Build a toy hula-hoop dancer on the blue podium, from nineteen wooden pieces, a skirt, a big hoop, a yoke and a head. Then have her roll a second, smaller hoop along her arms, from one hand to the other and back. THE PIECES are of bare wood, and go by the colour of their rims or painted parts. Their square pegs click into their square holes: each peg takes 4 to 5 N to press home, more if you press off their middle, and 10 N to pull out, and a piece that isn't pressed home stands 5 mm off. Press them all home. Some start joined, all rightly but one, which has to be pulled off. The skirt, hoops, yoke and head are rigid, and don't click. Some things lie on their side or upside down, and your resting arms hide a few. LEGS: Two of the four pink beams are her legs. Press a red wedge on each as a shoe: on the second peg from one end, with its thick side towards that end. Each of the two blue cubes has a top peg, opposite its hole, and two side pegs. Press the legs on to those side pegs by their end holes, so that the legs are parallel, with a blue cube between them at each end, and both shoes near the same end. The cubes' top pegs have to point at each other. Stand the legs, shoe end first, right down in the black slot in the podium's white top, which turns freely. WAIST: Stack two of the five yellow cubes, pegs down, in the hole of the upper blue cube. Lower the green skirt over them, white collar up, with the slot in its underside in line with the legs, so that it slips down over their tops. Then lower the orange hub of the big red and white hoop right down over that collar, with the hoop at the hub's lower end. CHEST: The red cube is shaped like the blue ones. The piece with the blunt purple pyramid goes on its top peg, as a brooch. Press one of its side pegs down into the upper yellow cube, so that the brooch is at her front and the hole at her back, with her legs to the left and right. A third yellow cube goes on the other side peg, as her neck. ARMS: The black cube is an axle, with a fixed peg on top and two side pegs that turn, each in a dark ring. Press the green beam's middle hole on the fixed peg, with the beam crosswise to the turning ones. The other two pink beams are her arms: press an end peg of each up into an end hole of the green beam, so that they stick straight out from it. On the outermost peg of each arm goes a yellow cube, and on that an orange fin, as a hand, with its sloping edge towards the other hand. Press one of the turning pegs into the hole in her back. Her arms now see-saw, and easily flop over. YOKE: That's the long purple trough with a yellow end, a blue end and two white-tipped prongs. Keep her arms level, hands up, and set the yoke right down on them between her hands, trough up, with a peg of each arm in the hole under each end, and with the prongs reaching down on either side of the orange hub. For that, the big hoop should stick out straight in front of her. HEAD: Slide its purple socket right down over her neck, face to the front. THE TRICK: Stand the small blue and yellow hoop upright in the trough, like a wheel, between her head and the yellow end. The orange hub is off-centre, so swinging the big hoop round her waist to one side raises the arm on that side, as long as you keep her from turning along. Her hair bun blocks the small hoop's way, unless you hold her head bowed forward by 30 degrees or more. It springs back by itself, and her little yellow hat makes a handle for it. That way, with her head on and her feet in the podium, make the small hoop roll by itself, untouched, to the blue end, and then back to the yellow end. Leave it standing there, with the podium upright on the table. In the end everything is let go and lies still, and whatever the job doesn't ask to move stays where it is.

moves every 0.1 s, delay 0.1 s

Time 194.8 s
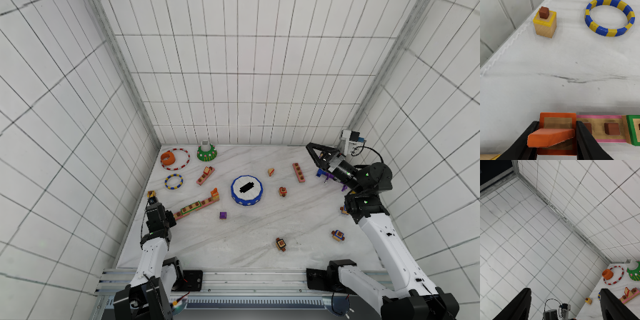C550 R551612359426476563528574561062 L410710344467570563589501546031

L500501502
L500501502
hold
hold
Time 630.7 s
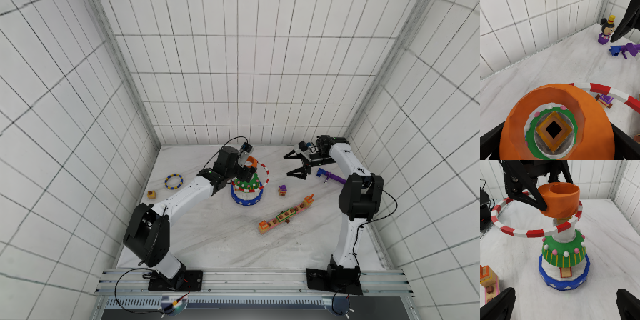C550 R547668386405532503504501600091 L506666381556551566576501435079

R500497500 L502512501500500501490
R500498500 L503512502
R500497500 L503511503500500501490
R500498500 L503510503
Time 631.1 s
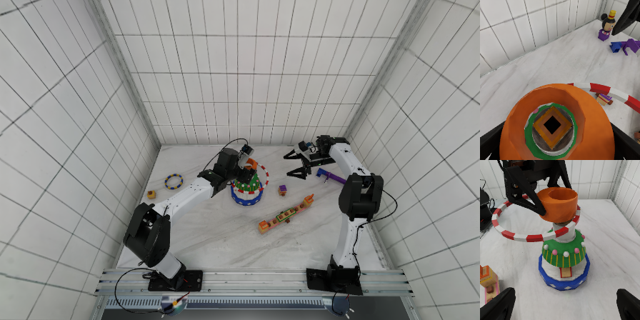C550 R547668386405532503504501600091 L506668380555552565575501434079

R500498500 L503511504
R500498500 L503511503
R500497500 L503510504
R500498500 L503510504
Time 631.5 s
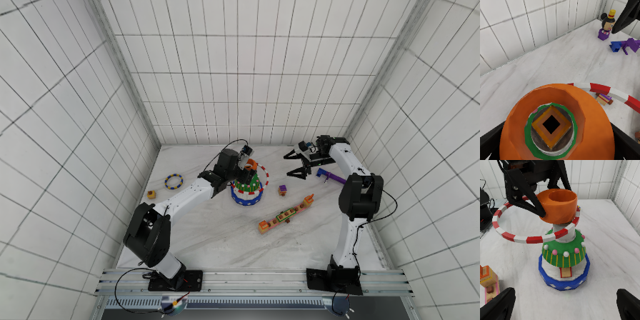C550 R547668386405532503504501600091 L506669380556552565575502434079

R500498500 L502511504
R500498500 L502511504
R500498500 L502511504
R500498500 L502510505
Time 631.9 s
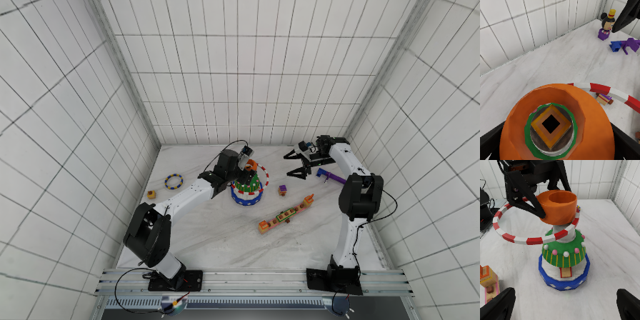C550 R547668386405532503504501600091 L506670380556552565575502434079

R500498500 L502510505
R500498500 L502510504
R500498500 L502510504
R500498500 L502510504
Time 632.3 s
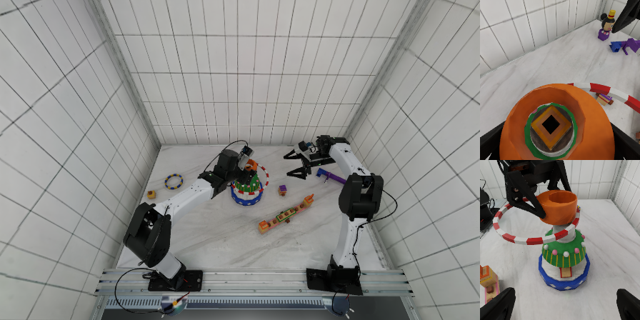C550 R547668386405532503504501600091 L506670380556552565575502434079

R500498500 L502509504
R500498500 L502509504
R500498500 L502509504
R500498500 L502509504
R500498500 L502509504
L502510504
L501509503
L500505502
hold
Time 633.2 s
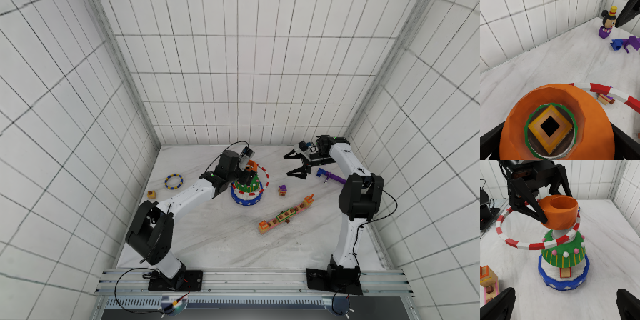C550 R547668386405532504504500600091 L507672380556552565575502434079

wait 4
L500501501
L500502501
L500503501500500501490
L500503501
L500503501500499502490
L500503501
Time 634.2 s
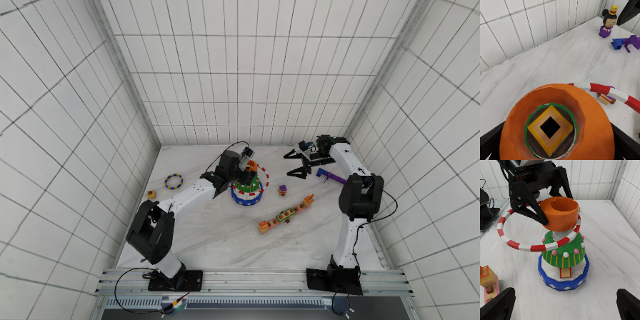C550 R547667386405532504504500600091 L507673381555553565575502434079

L500503501
L500504501499500501490
L498505501500500500490
L497506501501500498490
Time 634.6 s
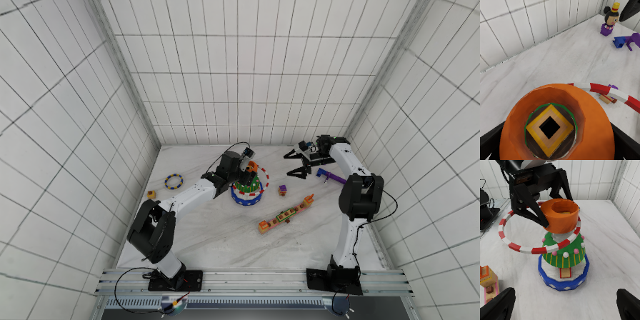C550 R547667386405532504504500600091 L507674381554553565575503434079

L497512501
L498516501
L500516501
L500517502
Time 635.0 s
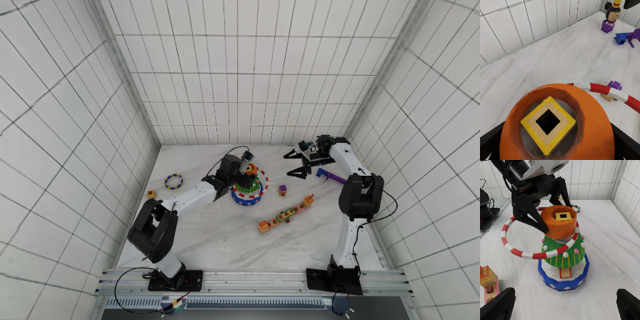C550 R547667386405532504504500600091 L507678380555553565575503434079

L500515501
L500511501
L497518497496500501490
L495524494493500503490
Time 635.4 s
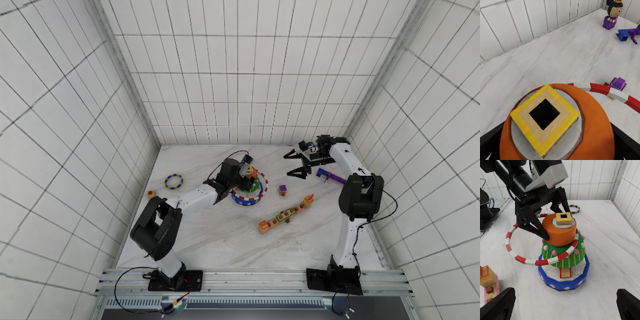C550 R547667386405532504504500600091 L507683381555552565576503435079

L493530492490500505490
L496514496495500502490
L499499500499500500490
hold
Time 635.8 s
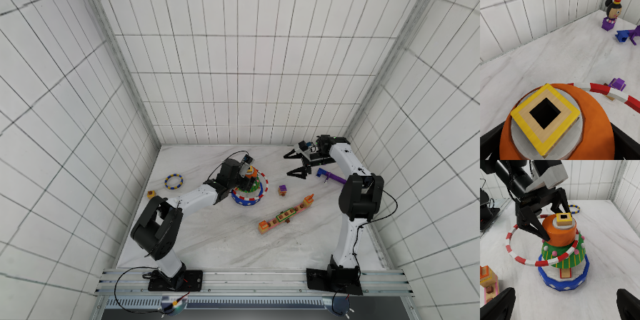C550 R547667386405532504504500600091 L507683381555551565575503434079

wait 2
L498500501
hold
R500503499497500497464 L500500500499500500514
R499506499493501495464 L500500499499500500514
R499510499488502490481 L499496499499500500513
R499516498483503487500 L498492499
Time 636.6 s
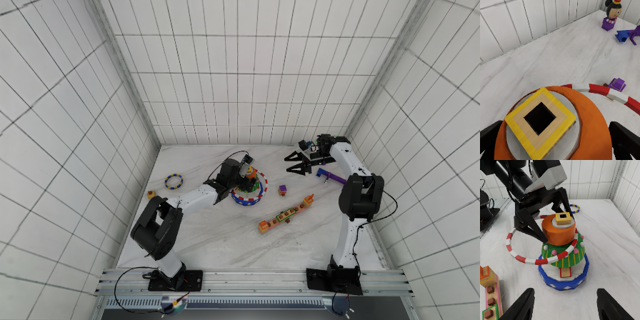C550 R547667386406533504505502600056 L507683381555551565575503434091

R499521497480504484500 L497486498
R500527497477505482500 L496480497
R501532497475506481500 L495474495
R502534498475507480500 L493470493
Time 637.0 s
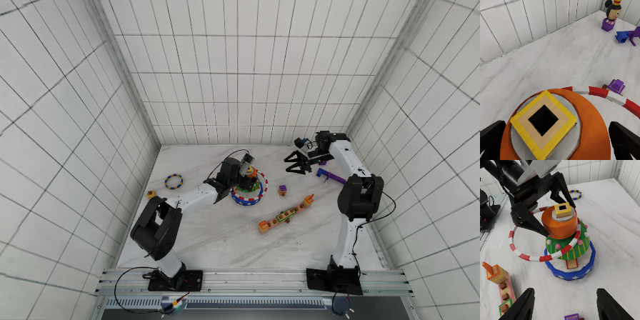C550 R546667386410543502508512599056 L507682381555552565575503434091

R502538499474509479500 L493471493
R503539499474510479500 L493476493
R504538499475511479500 L493484494
R504537500476512478500 L493490494
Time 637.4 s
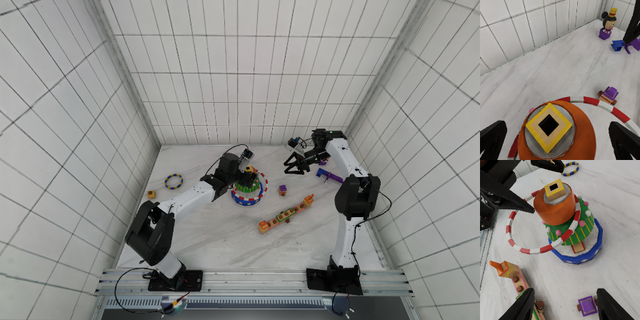C550 R546672385420560499521530593056 L507673380556550566575503434091

R505537500478513478500 L494493495
R505537500479513478500 L495493496
R506537500480515477500 L495492497
R506536502481515477500 L496491497
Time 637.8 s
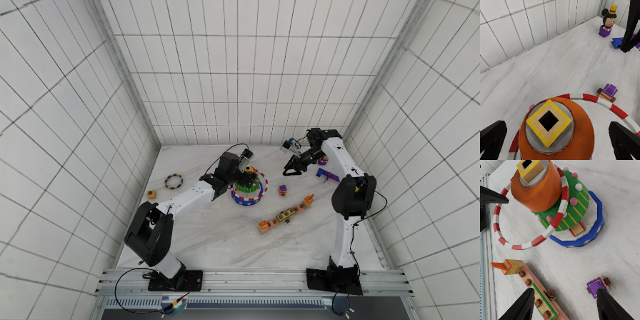C550 R547678384431573496538540583056 L506673379555552565575503434091

R506536502483516477500 L496490497
R507535502484517477500 L496490497
R508535502485518477500 L496490497
R508535503487519477500 L496490497
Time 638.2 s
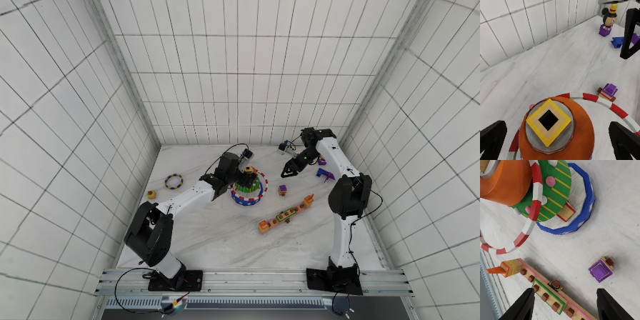C550 R548682384445584494557542571056 L506673379555552565575503434091

R508535504489520477500 L496490497
R508535505491520476500 L496491498
R509535506492520476500 L497494499
R509535506493521477500 L497496499
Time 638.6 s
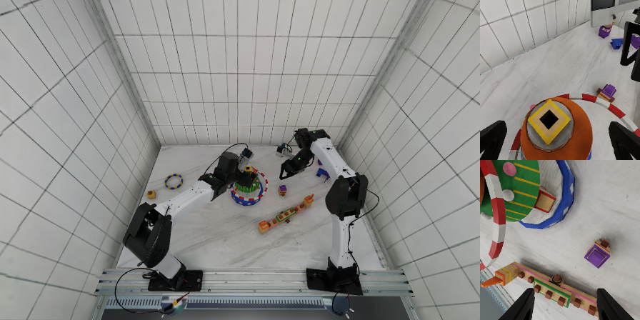C550 R549686383461592494576535555056 L506672379555552565575503434091

R510535506495522477500 L497496499
R510536506496522477500 L497495499
R510535507498522477500 L497495499
R509532508500522478500 L497495499
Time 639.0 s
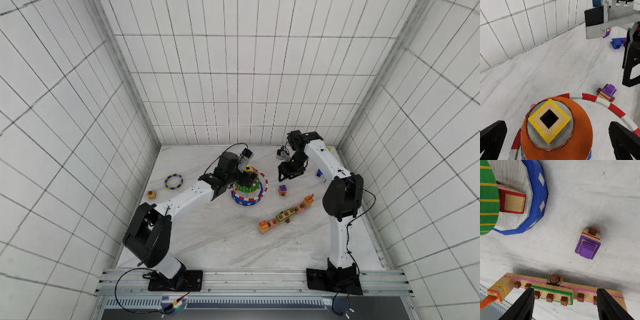C550 R550691382476597495589524540056 L506672379555552565575503434091

R509534508502521480500 L498496499
R510534508502519481500 L498496499
R509528509503513486500 L499497499
R507524510504509489500 L499497499
